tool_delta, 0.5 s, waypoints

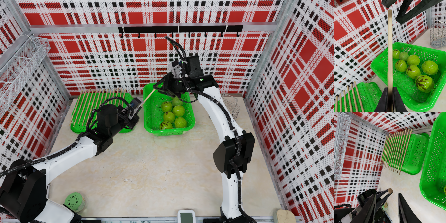R -44 562 596, -82 46 35, 55 80 24, 31. L -133 636 548, 50 24 83, 73 39 -55, 6. Camera 903, -1 77 64, 100 1 0

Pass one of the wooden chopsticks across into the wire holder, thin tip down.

R505504521497503501494 L499500500500500500494
